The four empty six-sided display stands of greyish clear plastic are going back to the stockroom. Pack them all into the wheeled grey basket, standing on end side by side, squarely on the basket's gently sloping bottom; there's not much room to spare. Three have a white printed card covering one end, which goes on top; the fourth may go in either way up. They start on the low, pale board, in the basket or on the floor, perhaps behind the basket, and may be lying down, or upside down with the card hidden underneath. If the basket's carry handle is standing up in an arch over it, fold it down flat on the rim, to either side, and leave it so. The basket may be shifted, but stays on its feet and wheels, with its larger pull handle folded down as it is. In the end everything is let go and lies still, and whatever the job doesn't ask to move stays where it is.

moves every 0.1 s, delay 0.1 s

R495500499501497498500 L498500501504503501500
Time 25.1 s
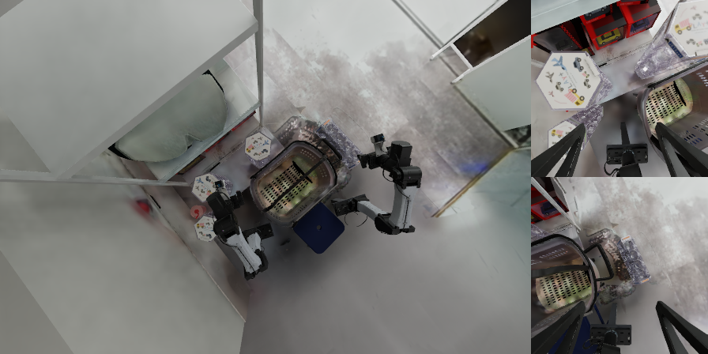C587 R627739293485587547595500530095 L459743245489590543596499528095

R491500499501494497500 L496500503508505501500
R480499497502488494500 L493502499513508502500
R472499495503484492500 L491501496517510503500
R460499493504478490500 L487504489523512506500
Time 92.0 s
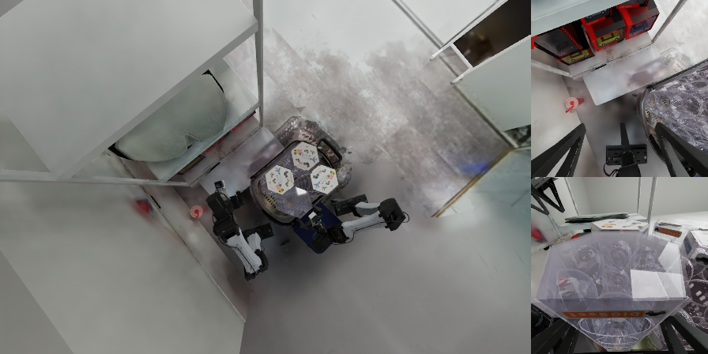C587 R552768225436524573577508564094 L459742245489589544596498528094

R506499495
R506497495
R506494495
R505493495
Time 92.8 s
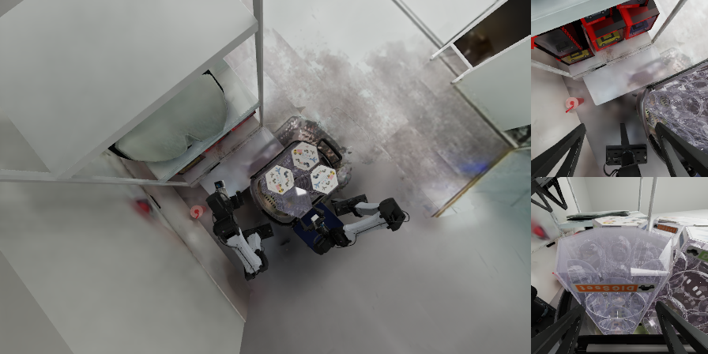C587 R555768221436525572576509565094 L459742245489589544596498528094

R506495496
R506495497
R507494496
R508495497
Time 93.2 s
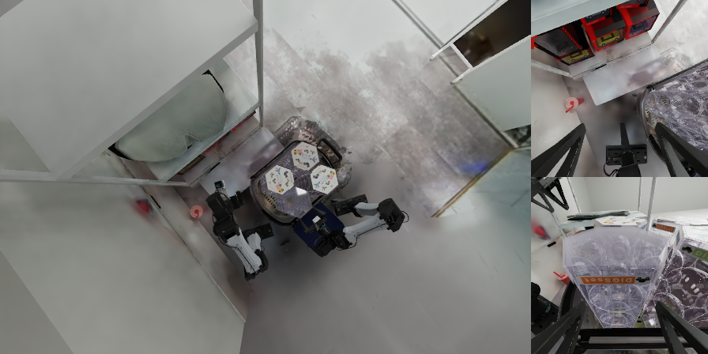C587 R556767219436525572576510564094 L459742245489589544596498528094

R508494496
R509494496
R509493495
R510493496
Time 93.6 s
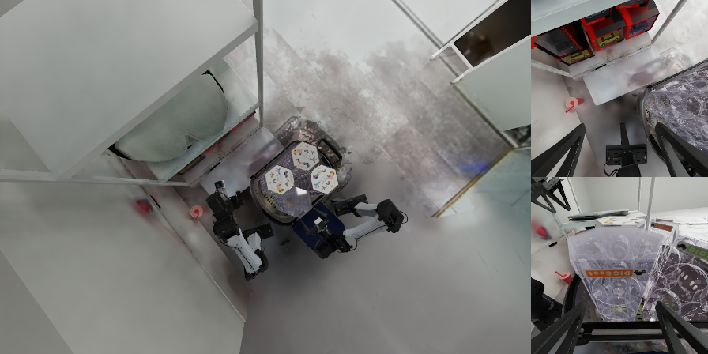C587 R558767217436526572576510564094 L459742245489589544596498528094

R510492496502502500500
R510492496502502500500
R509492496503502499500
R509492496504501498500
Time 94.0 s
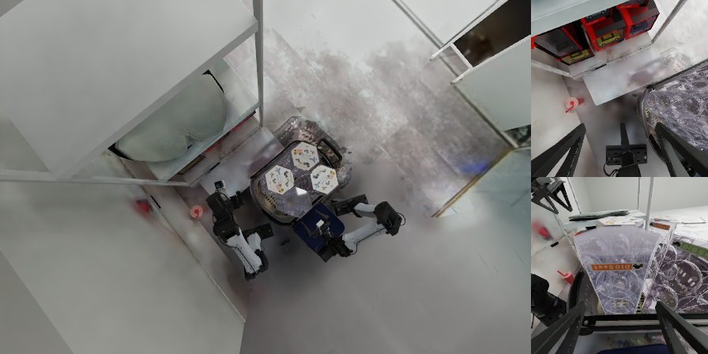C587 R560766214436526572576511564094 L459742245489589544596498528094

R507482499505501498500
R506471502506500497500
R504464503505500498500
R503462503504500499500
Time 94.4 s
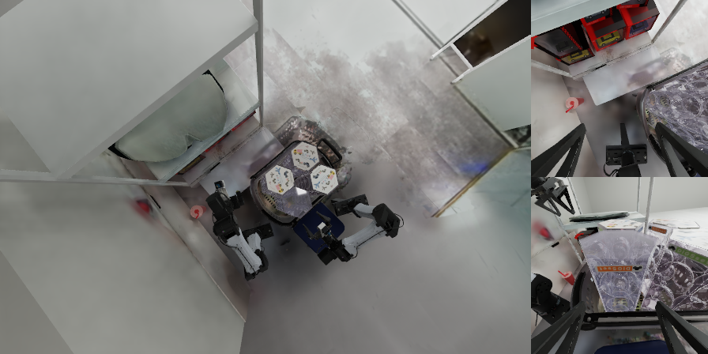C587 R561761212436526573576509564094 L459742245489589544596498528094

R503468503502500500500
R502472503501500501500
R503481504
R504485504
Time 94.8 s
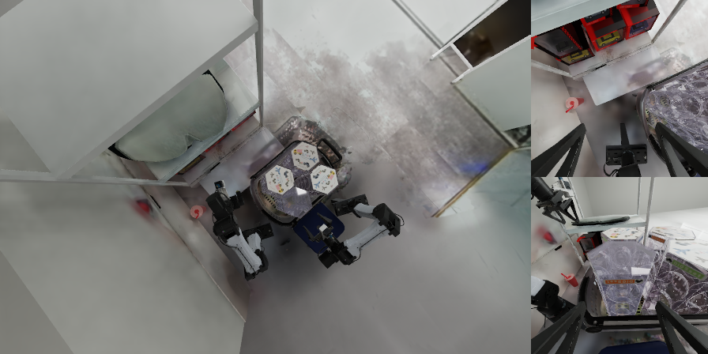C587 R560754212436526572576511564094 L459742245489589544596498528094

R504489504
R504489504
R503489504
R503489503
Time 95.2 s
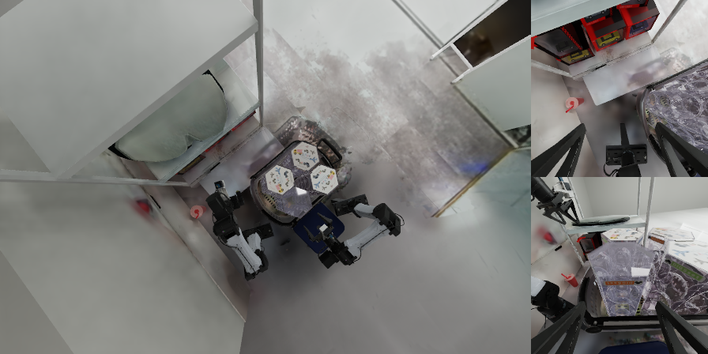C587 R560754212436526572576510564094 L459742245489589544596498528094

R503490503
R502493502
R502497502
hold
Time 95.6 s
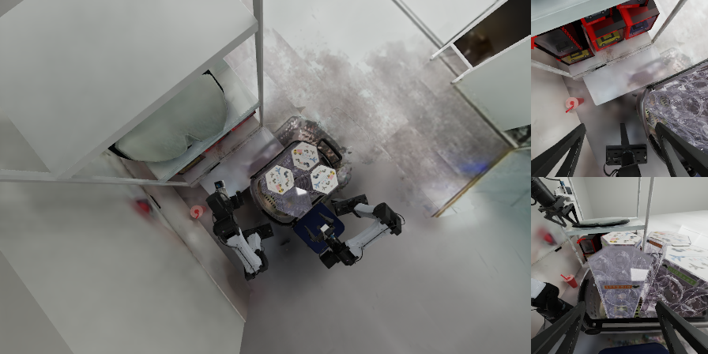C587 R561752213436525573576509564094 L459742245489589544596498528094

hold
hold
hold
hold
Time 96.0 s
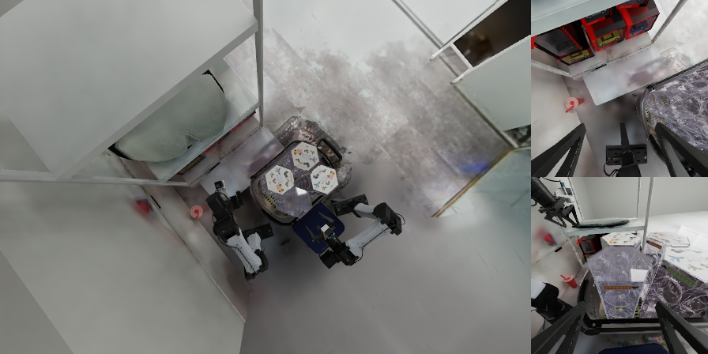C587 R561751213436525573576509564094 L459742245489589544596498528094

hold
hold
hold
hold
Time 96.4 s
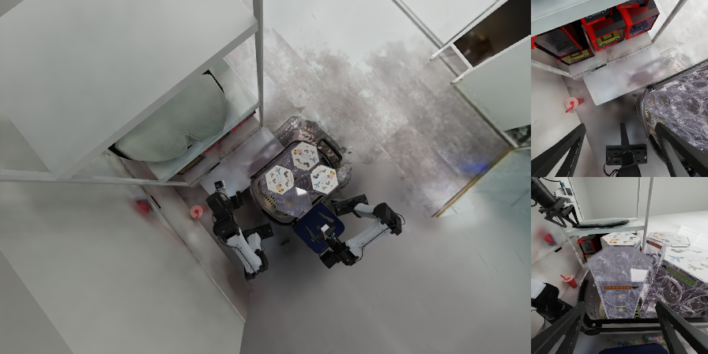C587 R561751213436525573576509564094 L459742245489589544596498528094

hold
hold
hold
hold
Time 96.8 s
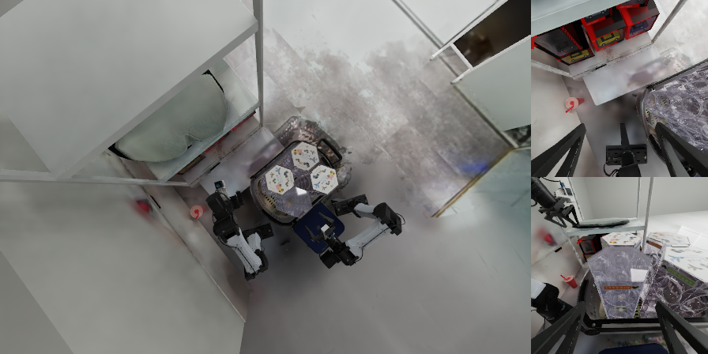C587 R561751213436525573576509564094 L459742245489589544596498528094

hold
hold
hold
hold
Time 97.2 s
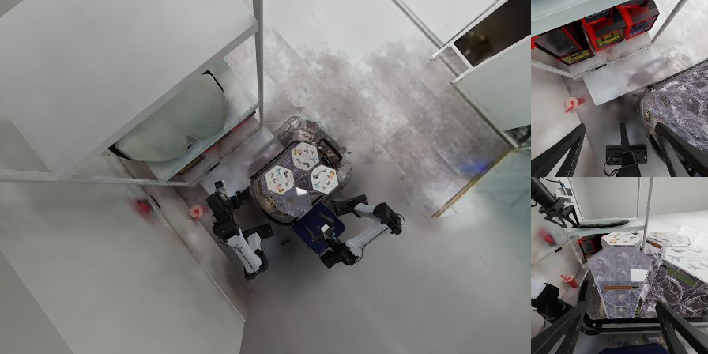C587 R561751213436525573576509564094 L459742245489589544596498528094

done
